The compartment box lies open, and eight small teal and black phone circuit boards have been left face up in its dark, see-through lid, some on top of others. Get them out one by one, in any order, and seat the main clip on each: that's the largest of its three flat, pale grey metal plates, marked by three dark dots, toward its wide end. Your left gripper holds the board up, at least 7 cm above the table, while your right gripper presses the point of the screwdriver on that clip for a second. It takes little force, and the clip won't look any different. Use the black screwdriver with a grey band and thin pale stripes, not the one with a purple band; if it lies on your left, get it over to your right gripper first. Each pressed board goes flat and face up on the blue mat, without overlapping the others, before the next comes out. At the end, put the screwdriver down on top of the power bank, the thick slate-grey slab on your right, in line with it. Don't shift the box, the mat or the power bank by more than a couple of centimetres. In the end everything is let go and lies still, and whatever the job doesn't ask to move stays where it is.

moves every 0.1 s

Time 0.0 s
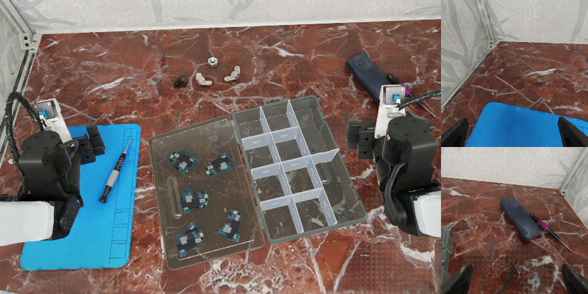C562 R571657349518540590598482488093 L410658350473535590596508525093

L508530482480505497500
L516559463459510495500
L526557445442515491460
L533543434434518488460
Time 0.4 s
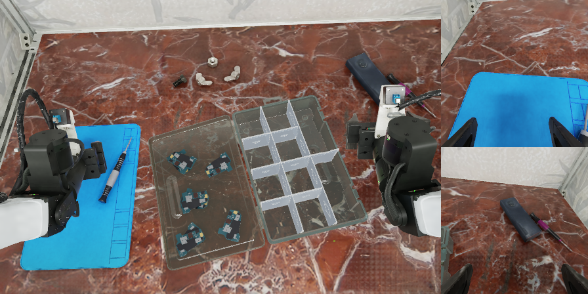C562 R571657349518540590598482488093 L414669342483564575599511513064

L534517438434520489466
L535505438433522491486
L534498447434523494493
L531495454435523497500
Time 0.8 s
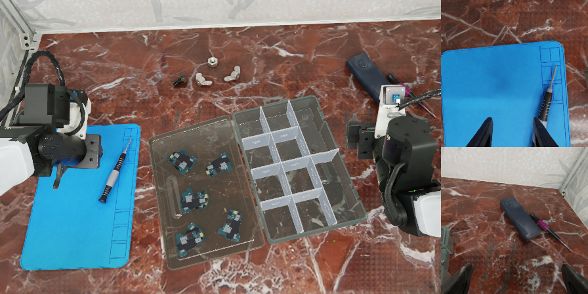C562 R571657349518540590598482488093 L422666338498593537600505492041

L529499467446521500500
L524502474456518501500
L517503486472513502500
L513502500485508501500
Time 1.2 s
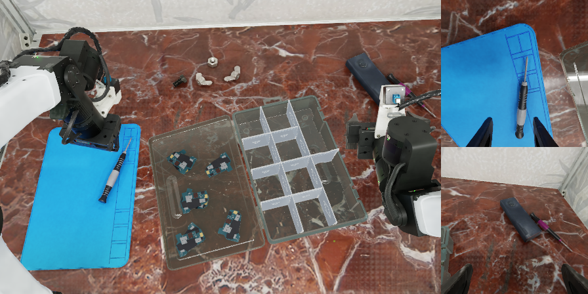C562 R571657349518540590598482488093 L430666341501600504597501475041

L507500497492505501500
L504500492494503501500
L502500488494503501500
L501501488494503501500
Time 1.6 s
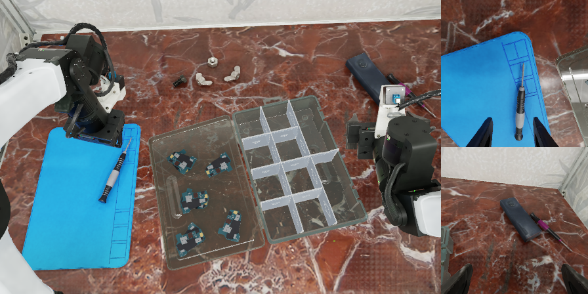C562 R571657349518540590598482488093 L431666342501600503597500474041

L501501488494503501500
L501501489494502501500
L501501491495502501500
L501500494496501500500
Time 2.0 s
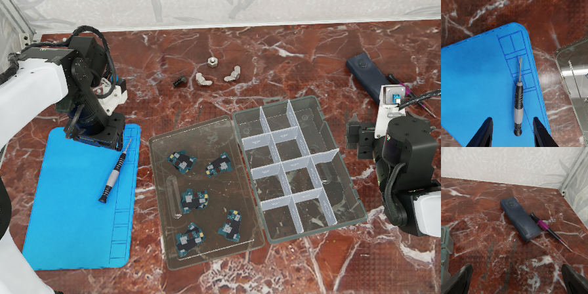C562 R571657349518540590598482488093 L432666340500600499596500472041

L500500497
hold
hold
hold
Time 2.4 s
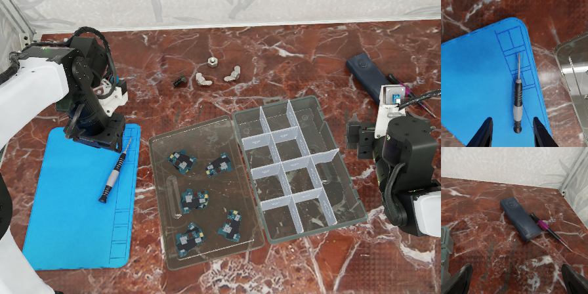C562 R571657349518540590598482488093 L432666339500600498596499472041

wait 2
L502506507504501500500
L504512512507501499500
L506526509506502499500
L507538501504503500500
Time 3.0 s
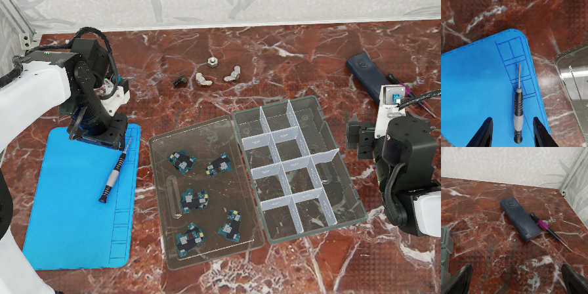C562 R571657349518540590598482488093 L433669341501600502596500471041

L505538495500503500500
L503531493499502500500
L501519497500500500500
L500512497500500500500
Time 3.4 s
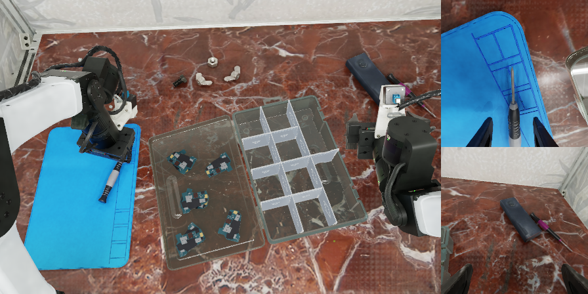C562 R571657349518540590598482488093 L433678339500600500595499469041

L500509496
L500509494498500501500
L500509493
L500507494
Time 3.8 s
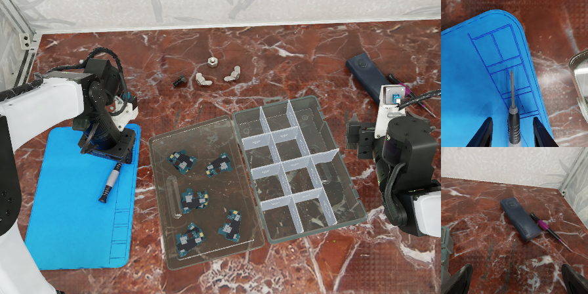C562 R571657349518540590598482488093 L433679339500600499595499469041

L500505495
L500505495
L500505495
L499504496
L499503498
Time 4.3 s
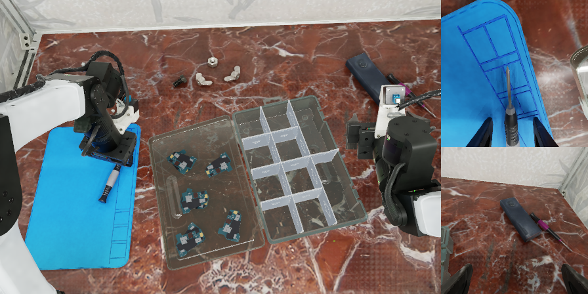C562 R571657349518540590598482488093 L434680338500600498595499469041

hold
hold
hold
hold
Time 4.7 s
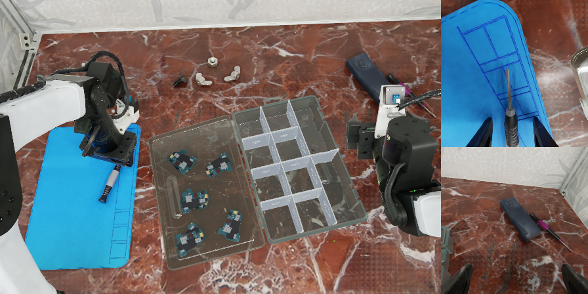C562 R571657349518540590598482488093 L434680338500600498595499469041

hold
hold
L500500499500500500460
L500500499500500500460
L499500499500500500482
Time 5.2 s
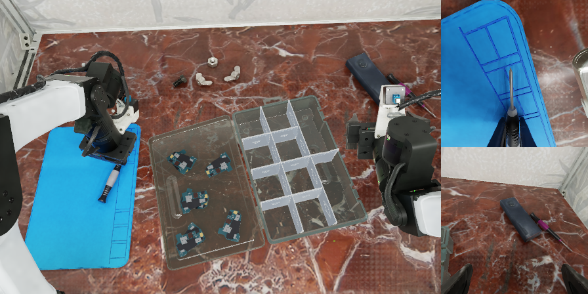C562 R571657349518540590598482488093 L433680338500600498595500469013

L500500499500500500488
L500500499500500500488
L500500499500500499488
R498491500503499501500 L500491499503500499490
R496482500505499501500 L500483499505500499490
R479489486492495510500 L503466491505490499490
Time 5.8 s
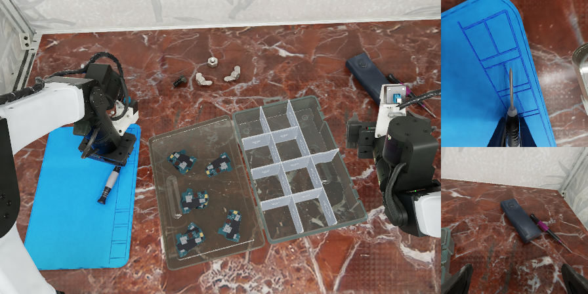C562 R571656348517539590598483488093 L433680337500600499595500469013

R463498472477492519500 L507449485504481498490
R441474482475487527460 L525444491500471498490
R428450496477484531460 L541449496494466498490
R419458492469482535465 L553461495485456497490
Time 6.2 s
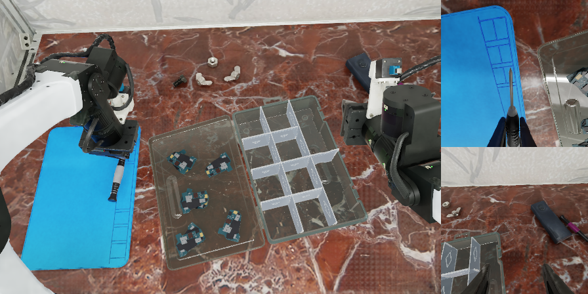C562 R554640349493551586600508503050 L442665336502600500600498492013

R415479478459479538485 L555472485478446495490
R412507466450476540492 L552481471474439493490
R409523459445474541500 L551481466473435492490
R406526457447474543500 L552479471476434491490
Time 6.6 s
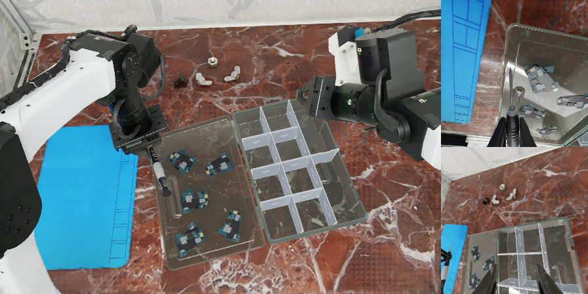C562 R528638347453569556586549513039 L458661331513598483589496545013

R404518458451474545500 L554478479478433490490
R399497462457472553500 L538483485485453493490
R394477468461471560500 L524485489491473496490
R414482471475480546500 L512487494496487497490
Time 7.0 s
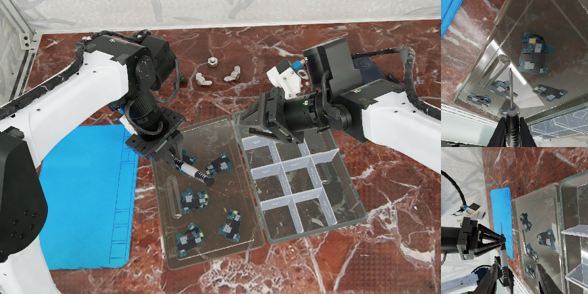C562 R498646338415551513551586497039 L469659326525594478563502578013

R436494470487488529500 L506488496499494498490
R465504467494492512500 L504489497500496498490
R482512470495494503500 L503489497500498497490
R492508483497496501500 L503488497500499497490
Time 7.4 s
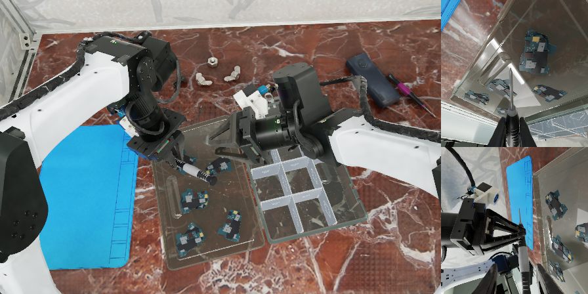C562 R486649329408540502539592492039 L469659326526594477560503580013

R497505491498497501500 L504487498
R498502495 L503488498
R497501495 L502489498
R497501495 L501492499
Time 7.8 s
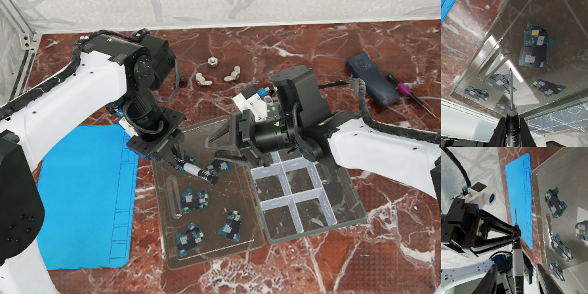C562 R486649329408540501539592491039 L470657325528593478560502580013

R498501495 L501495500
R498502495 L501498501
R498502495
R499502496
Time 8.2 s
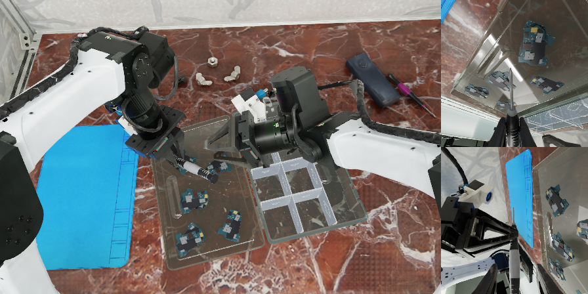C562 R486649327408539499539592491039 L470656325528593478560501580013

R499501498
hold
hold
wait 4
R493497502503502501500
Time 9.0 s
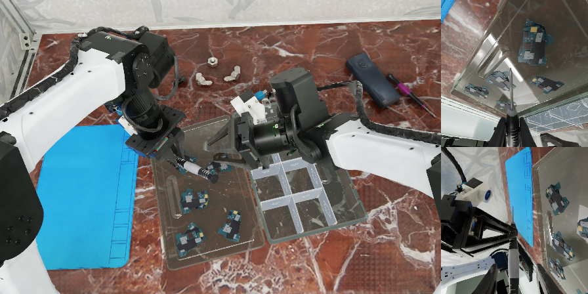C562 R485650327408538499538592491039 L470655325528593478560501580013

R485496503504504503500
R478499495503504503500
R475504490502504501500
R482507487500503499500
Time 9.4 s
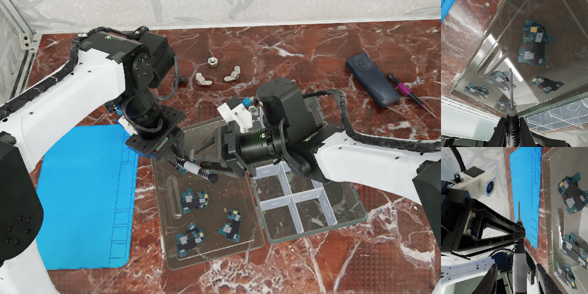C562 R478650322407536498536593494039 L470655325528593478560501580013

R490508488500502498500
R498505497500503498500
R501502503500503499500
R500499506501504500461
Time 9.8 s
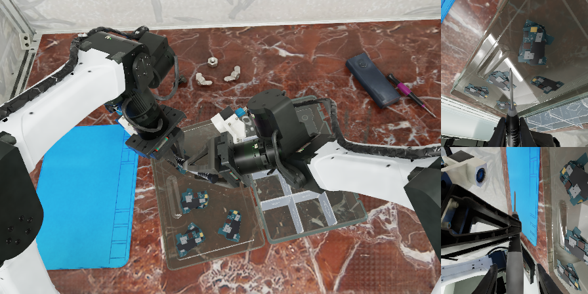C562 R476652319407537496537593493028 L470655325528593478560501580013

R500498506501503500461
R501499506501503499485
R501500506501503499488
R501500506501503499488
R501499505501503499488
R501499505
R501499504
R501499504
R501499504
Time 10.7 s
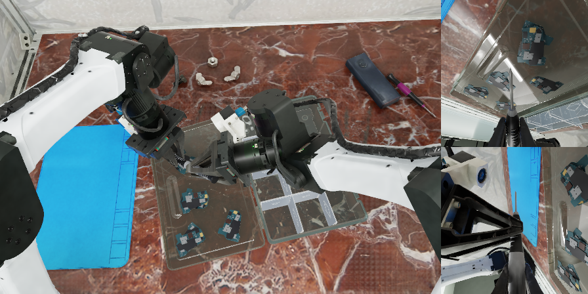C562 R476652319407537497537593493014 L470656326528593478560501580013

R501499504
R501499503
R500499502
R500499502
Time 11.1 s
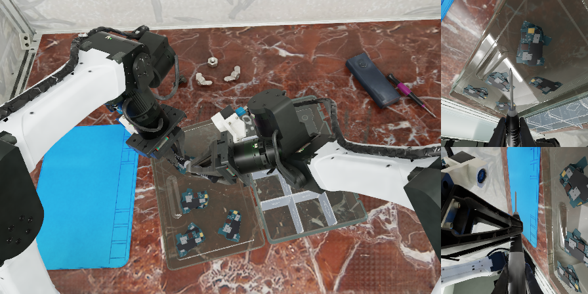C562 R476652320407537498537593493014 L470656326528594479560500580013

R500498502 L499500498
R500498502 L499500498
R500498501 L499500498
R500498501 L499500498
L499500498
R500498501 L499500498
L499500498
L499500498
L499500498
L499500498499499501532
L499500498499499501532
L499500498500500500524
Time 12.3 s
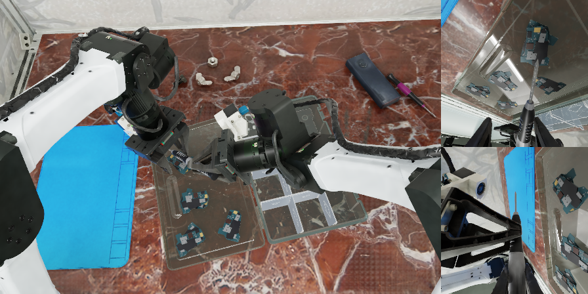C562 R477653322408540503539592492014 L470656325527593477559503581043

R499496494500496503490 L501501502
R499496494500496503490 L501501503
R498496494500496503490 L501501503
R506496487499495502490 L501501503
R513496481498494501490 L501501503
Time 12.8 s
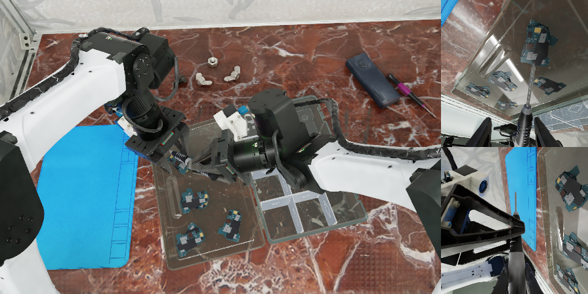C562 R477652321408539502539592492014 L470656325528593477559503581043

R533493471495498499490 L501500503
R549493465492503496490 L501499502
R569494473486518493490 L499504518510497504518
R578494486481532492490 L498510533518494509518
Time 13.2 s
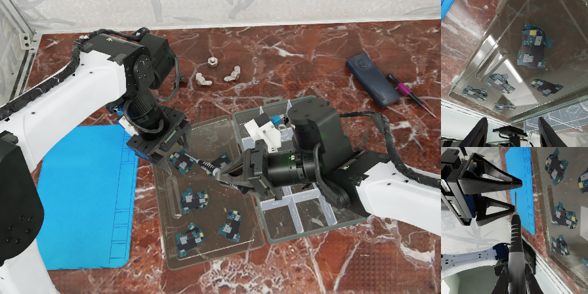C562 R493645312408539508537592485014 L470657327527594481559500581056

R583497498479542491490 L498516538524491513510
R584500503478547490490 L498519538526490515500
R571500505482540492490 L499515521518494512500
R559501504485533494490 L500507510511497507500
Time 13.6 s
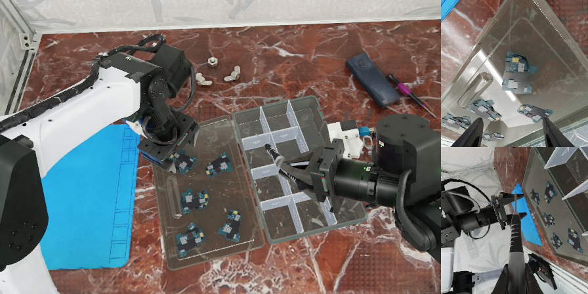C562 R518634313419541542527589464014 L471665332517599496556494582061

R539504503490521496490 L499498507507498504500
R524504503495513498490 L498495505505498502500
R511508502496507498490 L498492506505497502500
R505511502496504498490 L498492506505498501500
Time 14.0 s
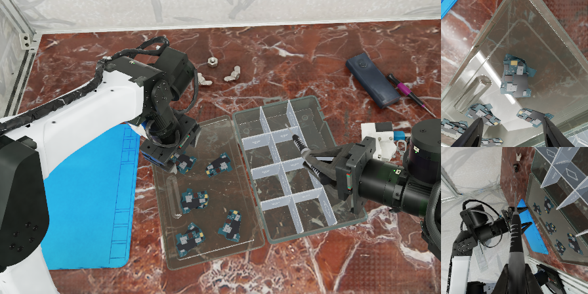C562 R525630313425541552521590461014 L471666332515599498556493582061

R503514501495502497490 L498492505504498502500
R503515501495502497490 L498492505504498501500
R503514501495502497490 L499493504504498501500
R502514501495502497490 L500495503503499501500
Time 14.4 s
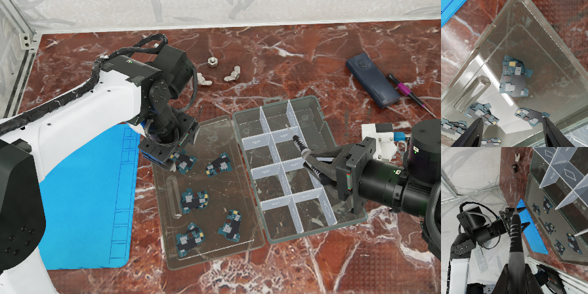C562 R525631313426542552521589459014 L470665333515599501555491583061

R502512501496501498490 L500498502
R502509500497501499490
R501505499
R500502499
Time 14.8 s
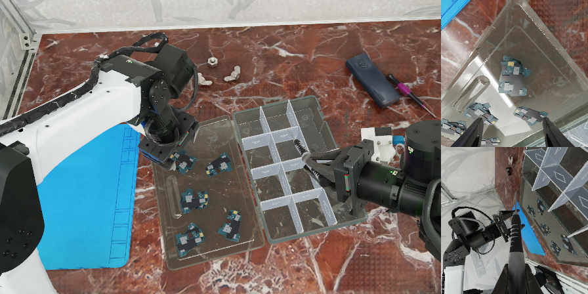C562 R526634314427545552522587456014 L470664333514599502555491583061

hold
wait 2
L505509506502500498500
L509516512506500496500
L508528509504501497500
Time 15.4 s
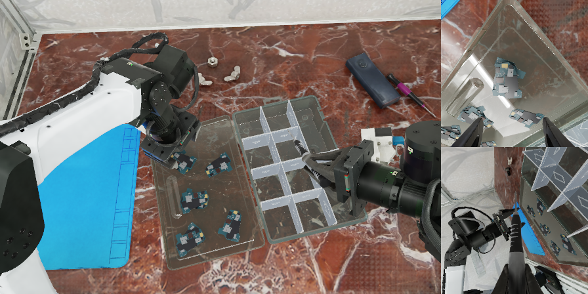C562 R526634313427545552522587456014 L471666335516599505555487583061

L507536503
L504532499499501500500
L501528495496501502500
L500520495496500502500
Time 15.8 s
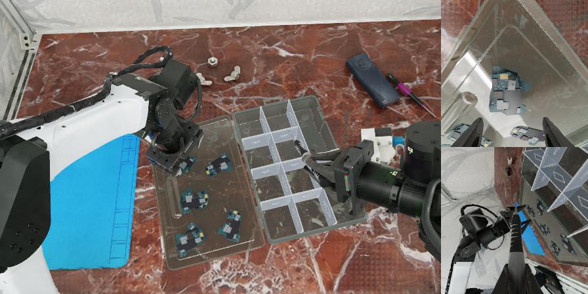C562 R526634313427545552522587456014 L472673334516599505555487582061

L499516495496500502500
L499513495497500501500
L499513495497500501500
L499512495497500501500
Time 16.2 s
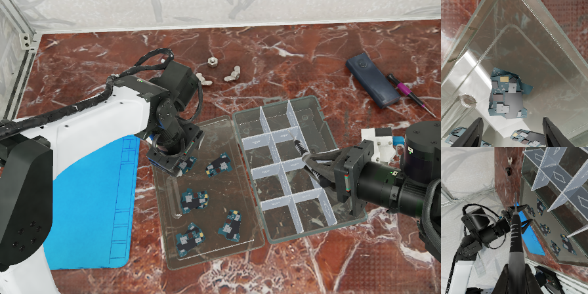C562 R526634313427545552522587456014 L472674334516599505555487582061

L499511496497500501500
L499510496497500501500
L499510496497500501500
L499509496497500501500
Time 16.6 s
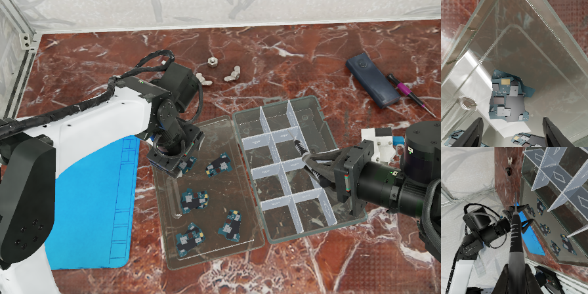C562 R526634313427545552522587456014 L472675334515599505555488583061

L499506497
L500503498
hold
hold
hold
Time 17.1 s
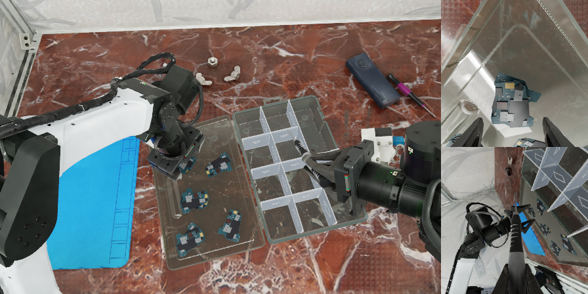C562 R526634313427545552522587456014 L471677333514599503555490583061

L501500499500500500460
L501500499500500500460
L501500499500500500460
L501500500500501500460
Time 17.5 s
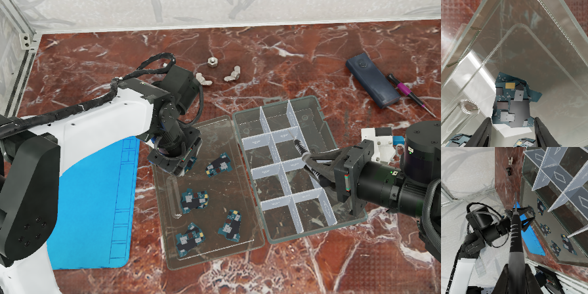C562 R526634314427544552522587456014 L471677333514599503555490583043

L501500500500501500460
R494500498499497500490 L499492499502500499490
R489500496499495499490 L498483499504500498490
R473499491497489499490 L488468490502502501490
R459496487497484498490 L478452482500504504490
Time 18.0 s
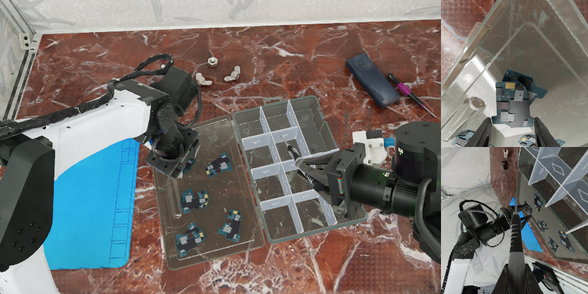C562 R521636311424547546526585455014 L470674331514599502555490583043

R447491485497480498490 L465447474495508512490
R442488485498479498490 L453450469490512520490
R438488485498480498490 L464463483494509516490
R437490484498480498490 L477474495500505509490
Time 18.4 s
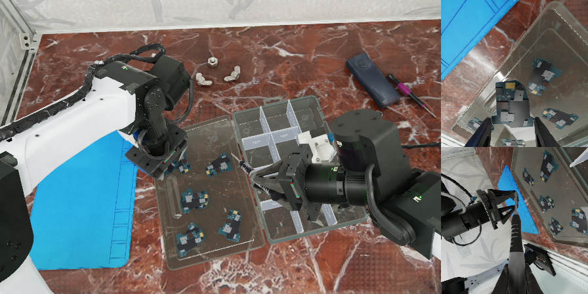C562 R502635306417551524539582458014 L463663325503600495562502578043

R437492485498482498490 L486481501503503504490
R437493486499483499490 L490483504504502501490
R443495496499487499490 L491484505504501501490
R449498507499491499490 L491485505504501501490
